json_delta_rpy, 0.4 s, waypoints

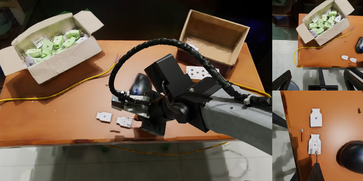R 226 -15 47, 12 49 -86, 97 -23 1, 0. L 274 277 302, 45 0 -89, 2 -100 1, 93. Camera 54 5 553, 45 -3 -89, -3 -100 2

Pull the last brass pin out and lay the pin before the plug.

{"right": {"position": {"x": -28.2, "y": 6.1, "z": -11.2}, "rotation": {"roll": -0.3, "pitch": 0.5, "yaw": 0.2}}, "left": {"position": {"x": 0.0, "y": 0.0, "z": 0.2}}}
